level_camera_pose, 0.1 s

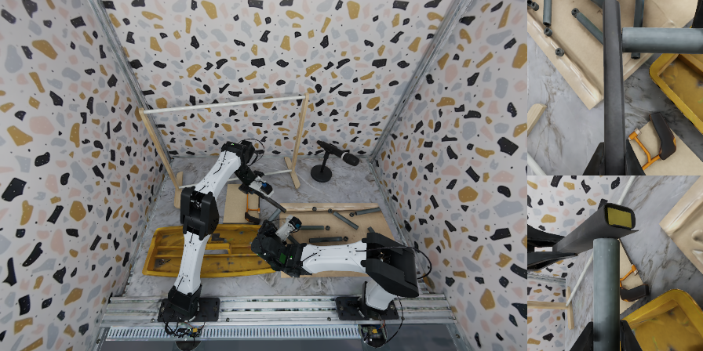R 27 753 385, -17 40 90, 55 80 -25, 19. L 7 730 503, 54 82 -19, -63 25 -74, 15. Camera 894, 1 77 64, 100 -1 0
R507688346483540590555580475019 L502682376554582481437525426015

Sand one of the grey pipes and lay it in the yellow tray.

R506688346482539590554580476000 L508684369549583474429520432000
